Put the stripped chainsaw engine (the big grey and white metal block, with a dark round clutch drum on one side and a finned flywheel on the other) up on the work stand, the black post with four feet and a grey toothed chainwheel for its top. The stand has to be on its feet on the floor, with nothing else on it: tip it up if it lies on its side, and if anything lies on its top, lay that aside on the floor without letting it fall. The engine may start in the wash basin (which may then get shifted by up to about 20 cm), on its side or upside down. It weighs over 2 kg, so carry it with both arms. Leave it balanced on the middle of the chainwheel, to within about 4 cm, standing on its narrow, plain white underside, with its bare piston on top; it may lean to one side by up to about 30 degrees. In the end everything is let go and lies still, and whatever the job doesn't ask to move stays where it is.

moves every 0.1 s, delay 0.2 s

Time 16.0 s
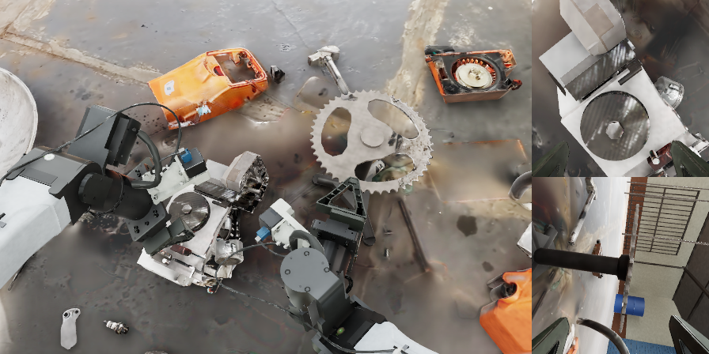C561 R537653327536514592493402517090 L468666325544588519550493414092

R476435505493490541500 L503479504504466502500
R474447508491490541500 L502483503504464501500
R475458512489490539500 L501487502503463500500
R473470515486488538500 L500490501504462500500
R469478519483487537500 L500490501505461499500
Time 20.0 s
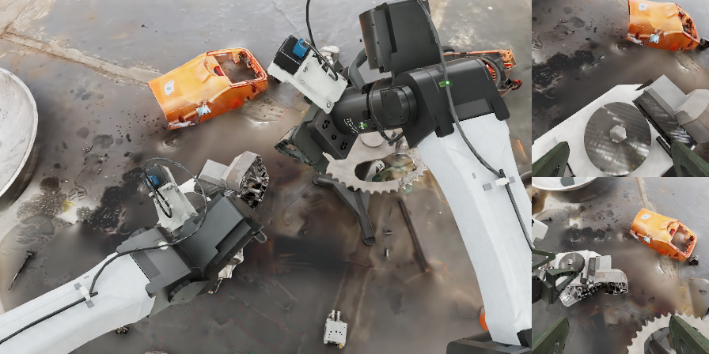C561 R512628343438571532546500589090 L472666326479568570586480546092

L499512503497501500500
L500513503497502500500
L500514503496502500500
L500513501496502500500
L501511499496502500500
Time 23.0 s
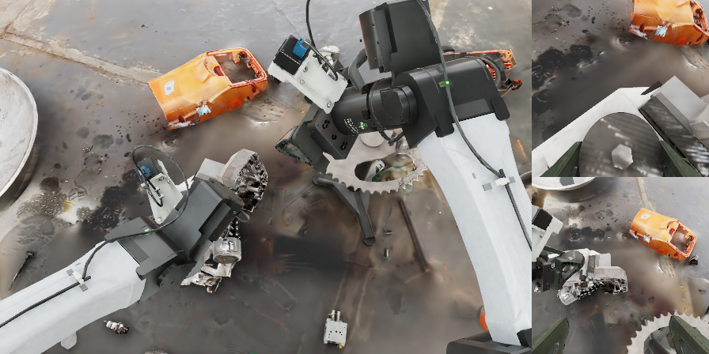C561 R512628343438571532546500589090 L468671330485575565586477546067

L485492510491506480490
L486492510491507480490
L487492509491508481490
L489491509492509480490
L491491511492509480490
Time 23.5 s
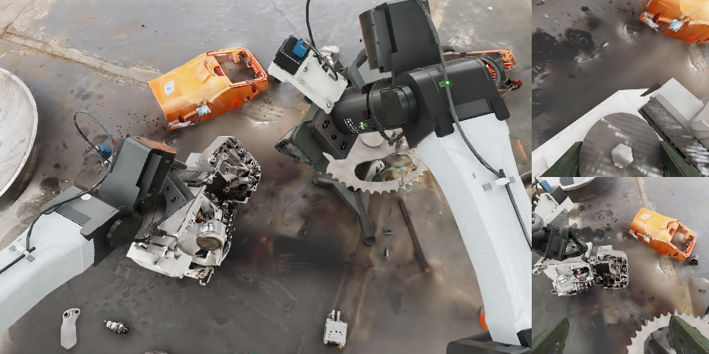C561 R512628343438571532546500589090 L460672335507585552577462551067

L492490512493509480490
L493491513494509479490
L493491513494509479490
L494493513495509479490
L494493513495509478490
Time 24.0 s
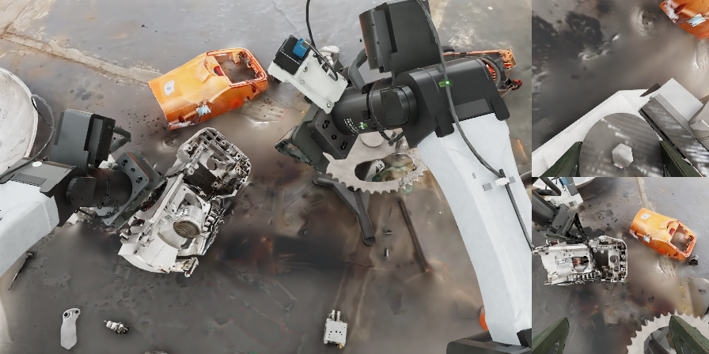C561 R512628343438571532546500589090 L452675339531587537566452558067

L495495513495508478490
L494497515495507478490
L494499515495505478490
L495501515494504479490
L499498512497503485490
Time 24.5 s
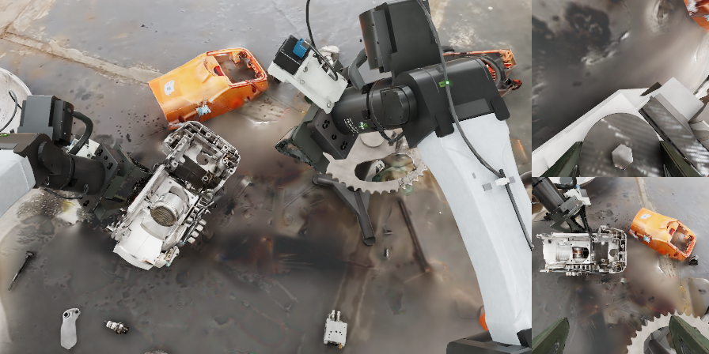C561 R512628343438571532546500589090 L447678342556580522555444562067

L501499511498502487490
L500500511497501488490
L500501512496501488490
L502500511498501490490
L503499509499501492490
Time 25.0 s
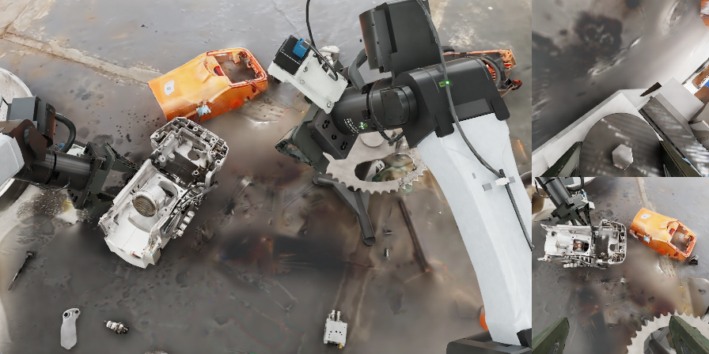C561 R512628343438571532546500589090 L443682344571569513545441567067

L505499508499501494490
L505499508498501493490
L506500507497501493490
L506500506498501493490
L507499505498500494490
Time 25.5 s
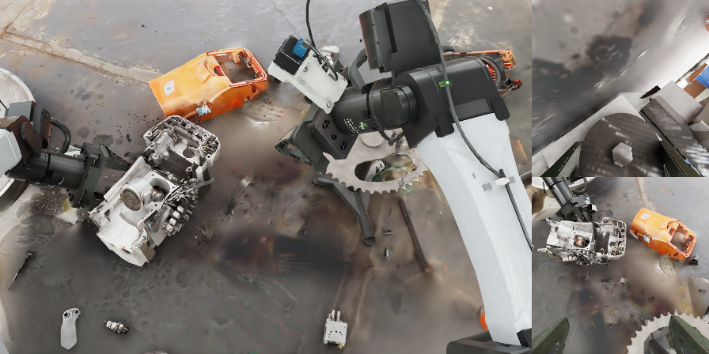C561 R512628343438571532546500589090 L441685346577563511540439569067

L508498505497499495490
L508498505498498496490
L508498505498498496490
L508498504497498496490
L508498504497498496490
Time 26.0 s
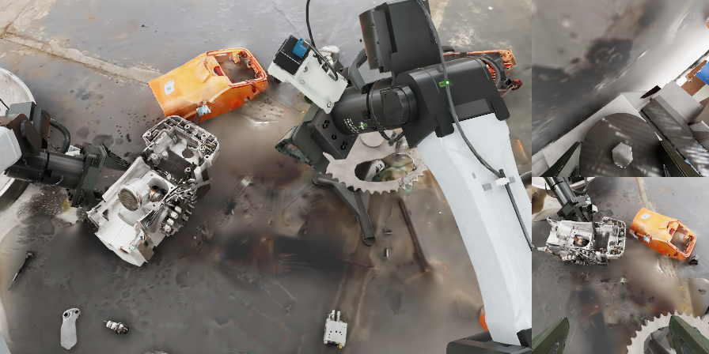C561 R512628343438571532546500589090 L440685346579561509540439568067

L508498504497498496490
L508498504497498496490
L508498504497498496490
L508498503497499496490
L508498503497499496490
L508498504498499496490
L508498504498499497490
L508498503498499497490
L504499502499499498526
L500500500500500500526
R497503501 L493495502503503501522
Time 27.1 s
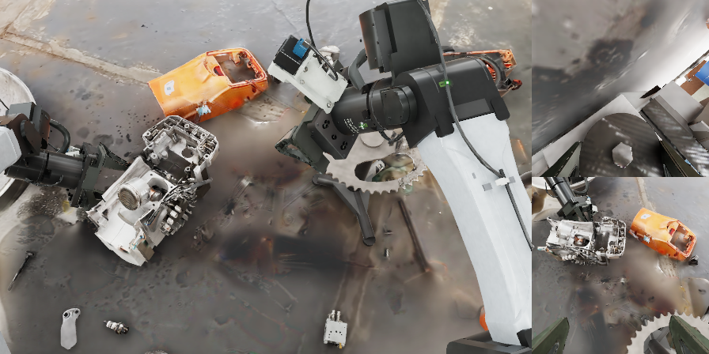C561 R512628343438571532546500589090 L440685346579561509539439569068

R494506502 L486488504508506501500
R489510503 L485482508512509502500
R487515504 L485479513517512503500
R482523503496501500500 L491474517523516505500
R478528502495501499500 L496472518527519506500
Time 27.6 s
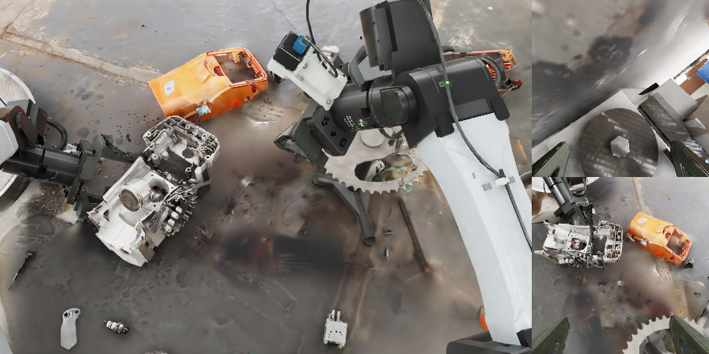C561 R512627345437570535546497589090 L439682347580560506540440569092

R474531502495501499500 L498468517531522508500
R473532503495502499500 L499467516534524510500
R472534503495502499500 L499468511538523511500
R472535503495503499500 L499469507540522511500
R471536504495503498500 L497469498541517512500
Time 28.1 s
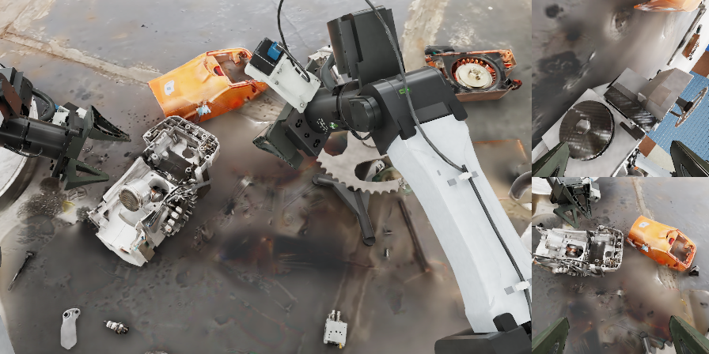C561 R503633348437569536546497589090 L437671353578561508553426541092

R471536503495503498500 L495462491543514512500
R472536504495503498500 L492461482542509513500
R473534503495503499500 L490467476541505513500
R474533503495503499500 L487477468539501513500
R475531503496503499500 L483484464536498512500
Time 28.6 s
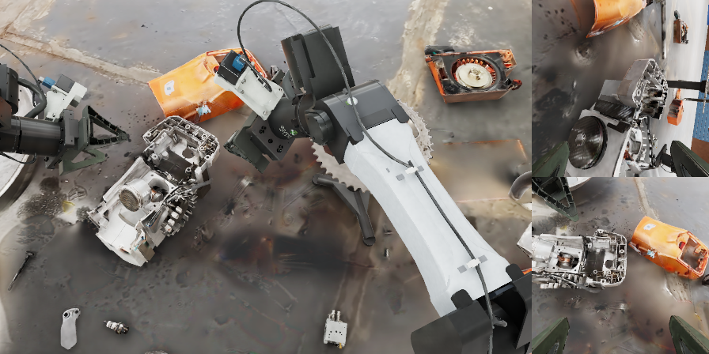C561 R493643352438569536548497588090 L437663353574561528565424494092

R475529502497502499500 L482490459535496512500
R476525502497502499500 L483494458534495513500
R477522502498502499500 L484498455533496513500
R477518504 L485500455533497514500
R477512505 L488502457532499514500
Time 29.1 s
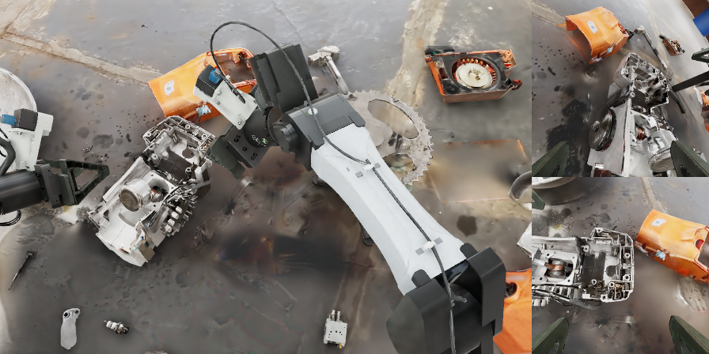C561 R484654354439571535549500587090 L431661340563548561575445465092

R478509505 L492504460531501515500
R480509504 L495505464528503515500
R481510503 L497506467525504515500
R483509503 L499505472522504515500
R484508503 L501505476520504515500
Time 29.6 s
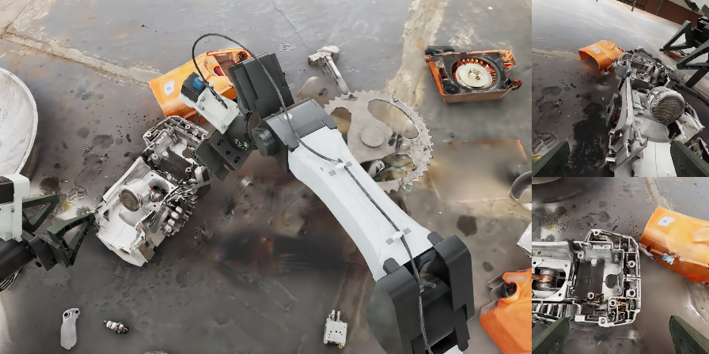C561 R478660357440572535550500586090 L426664325555528579583473452092

R485506503 L503504484516503514500
R485505502 L504504490514502512500
R486504501 L505503499510501510500
R486504500 L507506505505500506500
R488502499 L505504505503499505500
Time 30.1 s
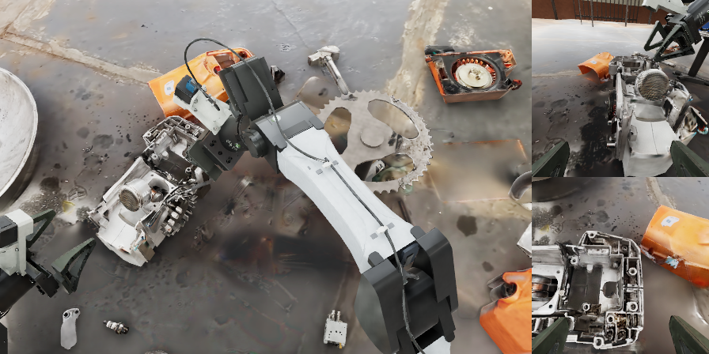C561 R475664359440572535551500586090 L426666319555518582584494445092

R490501499 L501503503502498504500
R491499498 L498501501502497504500
R491498498 L497500500502497504500
R491499498 L498500500502497504500
R491499498 L498500500502497504500
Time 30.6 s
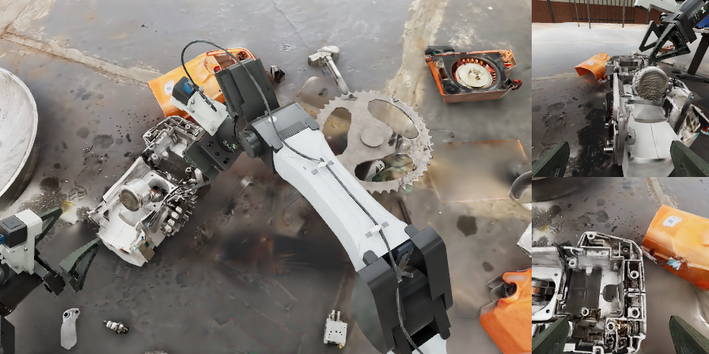C561 R474665359440572535551500586090 L428668320556517581583496444092

R493500498 L498499500502498504500
R496500499 L498497500503499504500
L499497500502500503500
hold
hold
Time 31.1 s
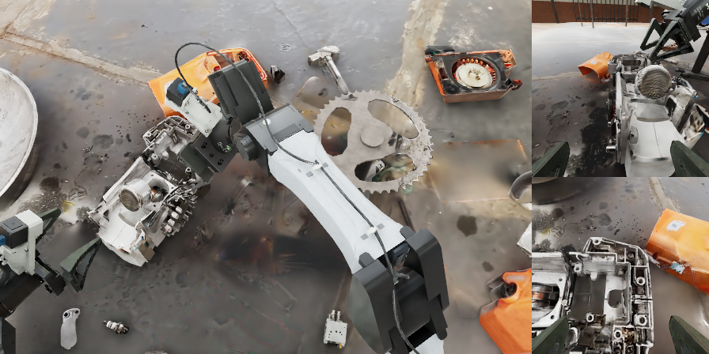C561 R472665359440571535551500586090 L428668320554518582584498446092

hold
hold
hold
R496505502 L503500506501500500461
R493510504 L507501512501500500461
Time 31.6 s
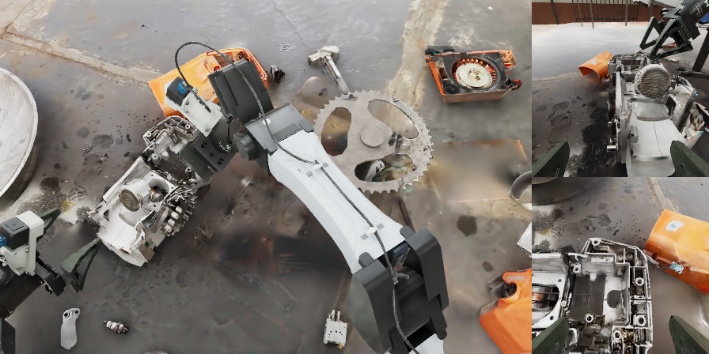C561 R472665359440571536551500586090 L428668320554518582584500445092

R490514505 L509504515499499499481
R490514504 L507506516497498497500
R490511504 L503503516498498498500
R494505502 L500501513498498498500
R495504502 L500499513499498498500
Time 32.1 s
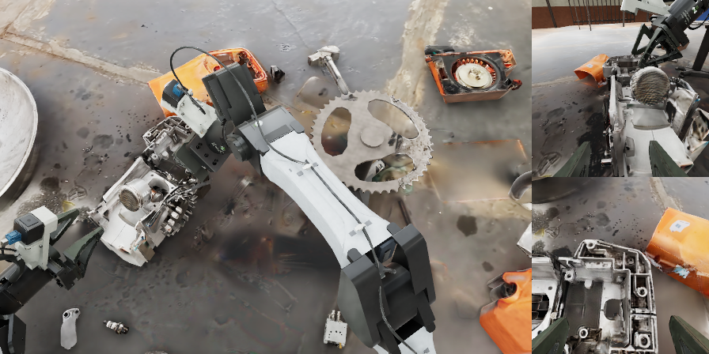C561 R469669361440571536551500586090 L432669323555517582583503444053

R495504502 L502499513
R495506502 L503500513499498498500
R495509501 L502500513498498498500
R495508500 L501499513
R497506499 L500499511
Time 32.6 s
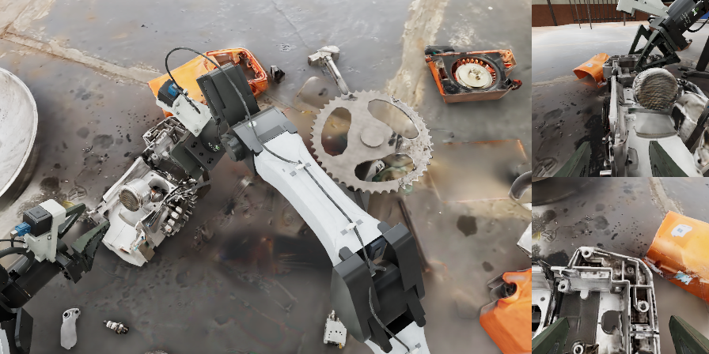C561 R466671363439571536551499586090 L433670326554518582583502445053

R499503498 L499500508
R500501498 L499499506
R500501498 L499498506
R500501498 L499498506
R500502498 L499498506
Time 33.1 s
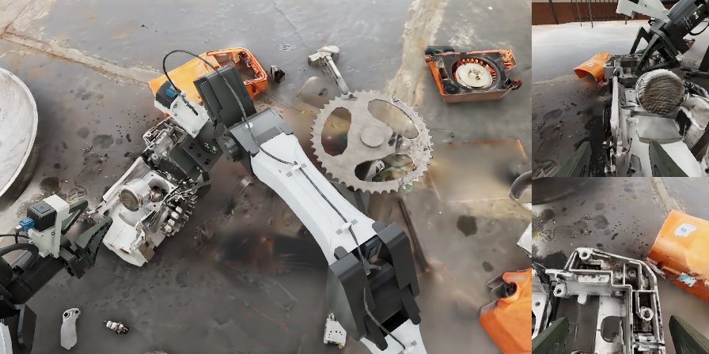C561 R465672363439571536551499586090 L434670327553519583584502445053

R500502498 L499498504
L500499502
hold
R501501500499501500460 L500500501500500499460
R501501500499501500460 L500500501500500500460
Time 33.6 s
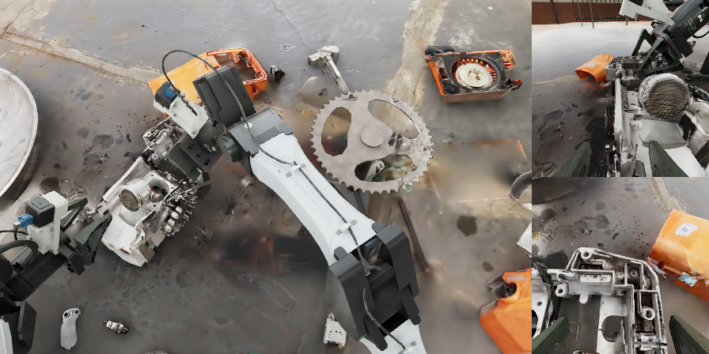C561 R465672363440571536551499586090 L433670328553518583584500446053

R501501500500501500460 L500500500500500500469
R501501501500501500460 L497500501500499500486
R501501501500501500460 L497500501500499500486
R501501501500501500460 L498500501500499500487
hold
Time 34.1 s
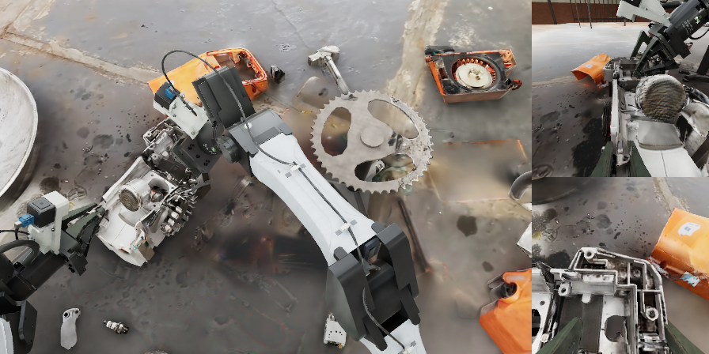C561 R465672362439571535550500586067 L434670328555518582583500445015

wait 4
R503491499501503501490 L499490502502502502490
R506480498503506502490 L498480503503505503490
R512463496505510503490 L501463506506509505490
R517445494507512504490 L503446507510513506490
R524427493507514506490 L509427509516517507490
R520427496508510506490 L509428507519515506490
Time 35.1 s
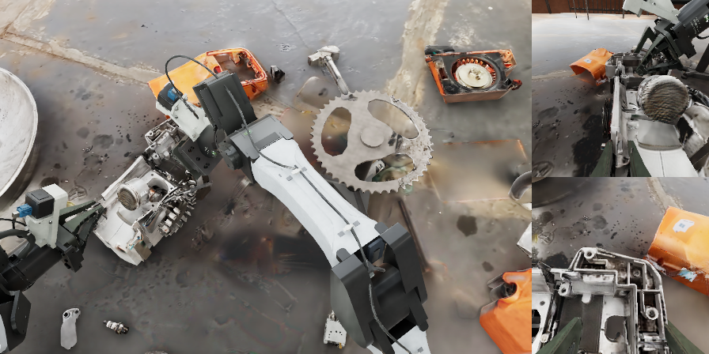C561 R466672361441570539556500583067 L433669329556525579582496443014

R513428500510506506490 L507431506522512504490
R507428503512503507490 L505433505524509504490
R507428504513502507490 L505433505524509503490
R506428504513502507490 L505434505523509502490
R505427505513501507490 L505434505523509502490
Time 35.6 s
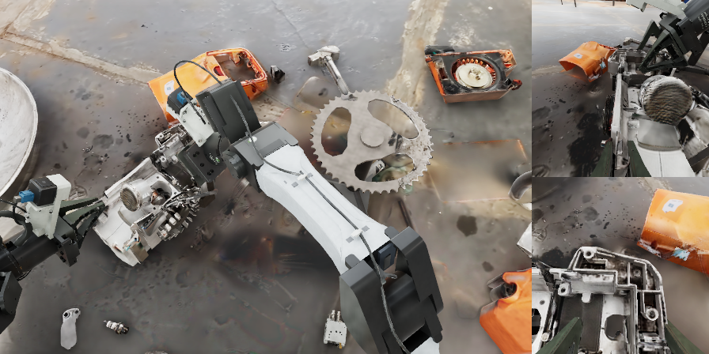C561 R470673359446573542564503577067 L434668330561530573578494438014

R513411501514505508490 L510417507523513503490
R511421499512504508490 L510427505519512503490
R519422496510506507490 L516424505516515503490
R527430493507508506490 L522430504511517503490
R534434491504509505490 L529432504507518503490
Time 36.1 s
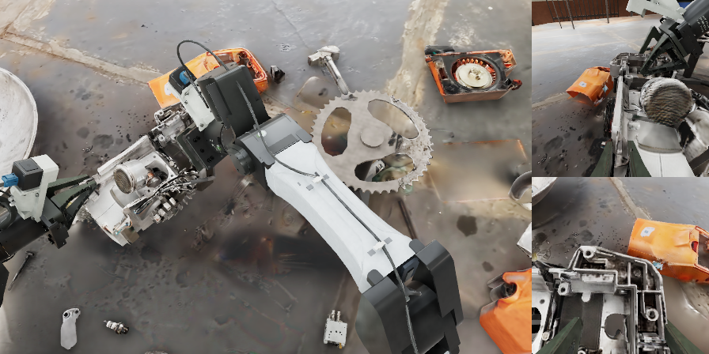C561 R473656360447567553570499572067 L435652334565522573574506433014

R538430491504509505490 L533428505507518503490
R537430492504509505490 L534429505508518503490
R535431493504508505490 L533431506508518502490
R531437495504507504490 L530439506507516501490
R528443495504505504490 L529445504506515501490
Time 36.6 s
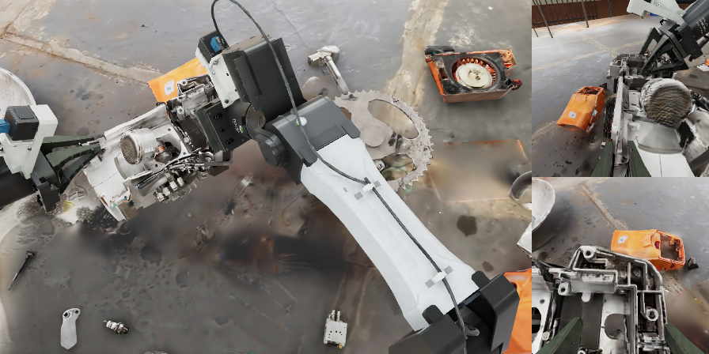C561 R486636357454565560580503559067 L444631337575525561562507422014

R518457496504502503490 L521460500507512500490
R510468497505500502490 L514473497507509499490
R504477497505498502490 L509482495506508499490
R503480497504498501490 L508486494505507499490
R503480497504498501490 L508486494505507499490
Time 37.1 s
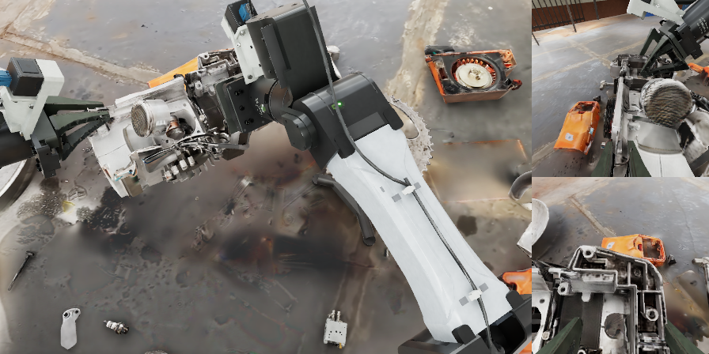C561 R494625356457565563585505552067 L451618340579526555555509417014

R503480497504497501490 L508486494505507498490
R501481498505497502490 L507487494505507498490
R501484498504497502490 L506490494504506498490
R501488498503497501490 L506493494502506498490
R500490499503497501490 L505495495501505498490
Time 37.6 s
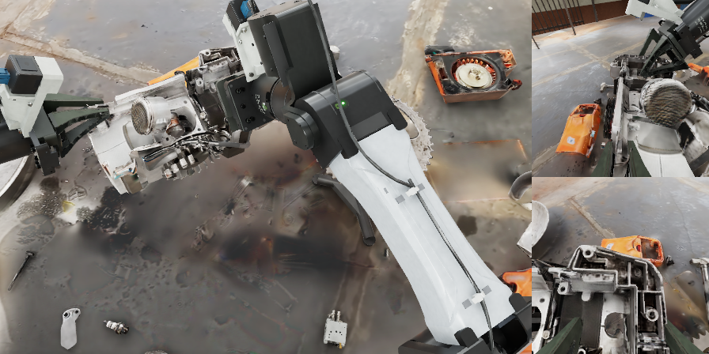C561 R494623356458564564585504552067 L451616340580525554553512416014

R499493499502498501490 L504498495500504498490
R499495499 L503500496499503499490
R498497499 L502501497
R498497499 L502501498
R498498500 L501502499
